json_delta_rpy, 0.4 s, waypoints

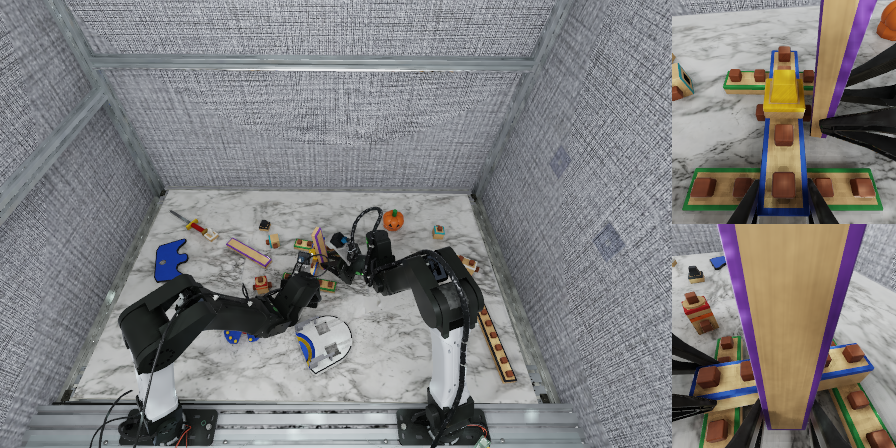R 409 -40 59, 37 86 -35, 92 -39 2, 31. L 355 15 44, 82 -18 -54, -21 -98 0, 31. Camera -128 -60 869, 64 -1 -77, 0 -100 1

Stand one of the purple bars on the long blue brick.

{"right": {"position": {"x": 2.1, "y": 4.2, "z": -17.7}, "rotation": {"roll": 0.1, "pitch": -0.1, "yaw": 0.1}, "grip": 0.00}, "left": {"position": {"x": -6.7, "y": -1.6, "z": -14.5}, "rotation": {"roll": 1.5, "pitch": 2.5, "yaw": -2.1}, "grip": 0.00}}
